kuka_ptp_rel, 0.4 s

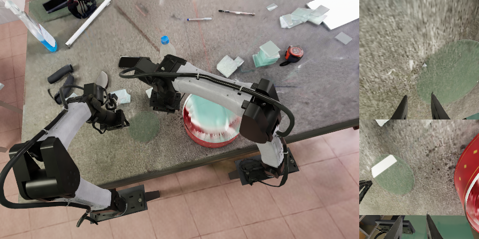R joints 46 119 111 -73 -11 65, 283 40 139, -3 25 -97, -30 -92 -23, 29. L joints -6 104 66 -52 15 1, 309 226 38, -1 -26 -97, -10 -96 26, 28. Camera -1 -12 776, 35 0 -94, -23 -97 -9

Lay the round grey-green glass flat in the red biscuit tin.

R: PTP_REL {A1 1.17, A2 3.05, A3 -5.81, A4 9.04, A5 0.25, A6 -3.64}
R: GRIP(28.1)
L: PTP_REL {A1 0.00, A2 0.66, A3 -1.11, A4 1.91, A5 0.00, A6 -0.45}
L: GRIP(27.5)
